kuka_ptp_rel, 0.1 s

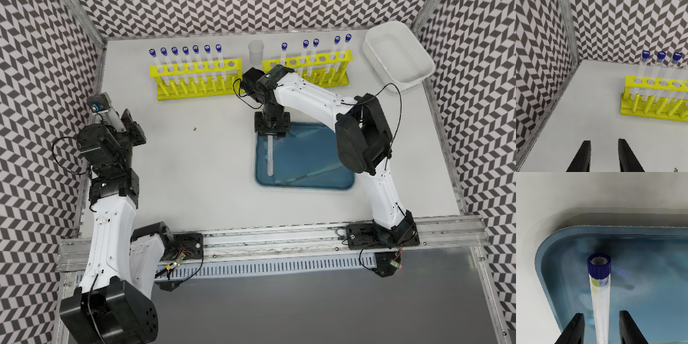R joints 41 134 111 -72 -6 44, 314 -9 37, -15 2 -99, -6 -100 -1, 30. L joints 13 51 25 6 3 1, 322 377 198, 92 18 -34, 19 -98 0, 25. Camera -46 52 836, 30 -2 -95, -6 -100 0

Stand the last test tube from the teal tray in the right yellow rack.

R: PTP_REL {A1 0.05, A2 0.47, A3 0.43, A4 -0.10, A5 0.07, A6 0.05}
R: GRIP(31.3)
